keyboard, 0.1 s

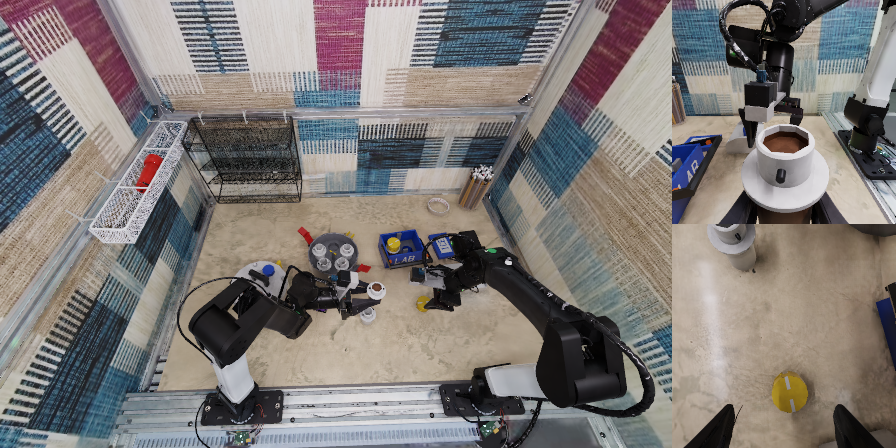R 251 781 370, -46 88 10, 11 -6 99, 69. L 90 708 335, 100 -6 3, 3 1 -100, 36. Camera 882, -1 78 63, 100 1 0

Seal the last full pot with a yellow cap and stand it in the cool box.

R> d3 f7 w5 q1 z2 L> x14
